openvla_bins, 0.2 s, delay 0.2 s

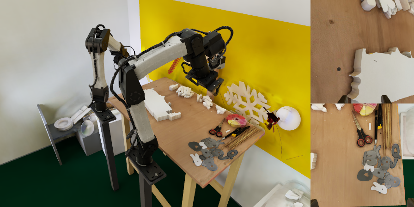R 208 -62 857, 37 57 73, 59 46 -66, 94. L -106 -171 1387, 75 63 21, 36 -11 -93, 35. Camera 740, 0 -83 -56

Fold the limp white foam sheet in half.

128 128 128 128 128 128 255 128 132 131 123 129 126 95
